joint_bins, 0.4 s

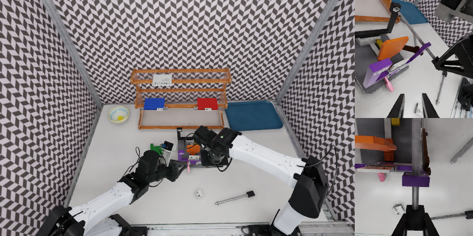R joints 48 98 84 -68 8 45, 248 -66 135, 19 1 -98, 3 -100 -1, 21. L joints -36 64 26 11 21 -24, 242 56 141, 45 -78 -43, -58 -62 52, 25. Camera -104 64 875, 64 1 -77, -1 -100 -2

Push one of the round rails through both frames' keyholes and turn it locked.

127 128 129 127 128 127 0 128 128 128 128 128 128 67
